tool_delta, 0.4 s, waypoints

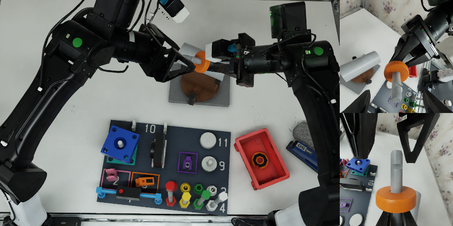R 95 692 368, -83 52 19, 6 -27 96, 14. L 30 649 359, 83 55 10, 39 -44 -81, 71. Camera 990, 1 94 34, 100 -1 0

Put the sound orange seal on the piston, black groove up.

R500500500500500500486 L498499530499504499500
